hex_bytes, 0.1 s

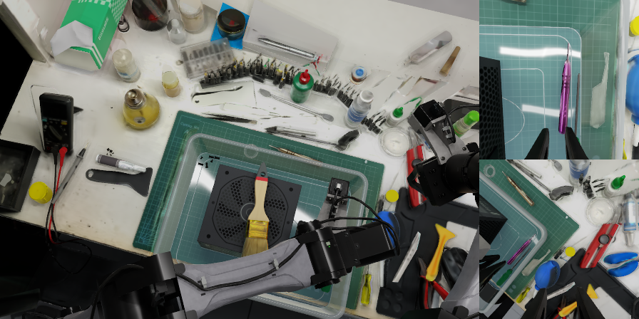R 299 791 215, -25 94 21, 89 14 43, 31. L 156 909 130, 18 94 30, 96 -10 -26, 18. Camera 963, 0 96 29, 100 0 0

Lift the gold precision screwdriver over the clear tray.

86E7CD84581F7F7785ADA82178D77E7FF809806CE6
